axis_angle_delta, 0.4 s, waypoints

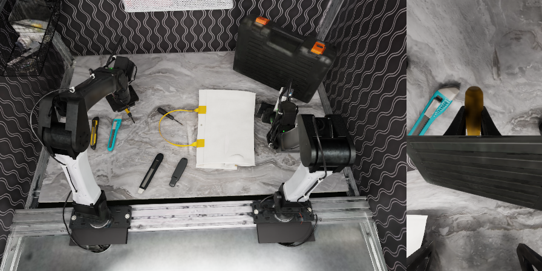R 393 -329 65, 90 -10 -43, -18 -97 -16, 95. L 415 259 65, 25 19 -95, 53 -85 -3, 18. Camera -163 -41 885, 47 -1 -88, -3 -100 -1

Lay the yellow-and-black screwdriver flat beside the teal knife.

right position: 0.0 0.0 0.0; rotation: -0.75 -0.66 -0.01 0.1; gripper: 9.5
left position: -0.6 -1.0 -3.8; rotation: -0.11 -0.28 -0.95 6.6; gripper: 0.4
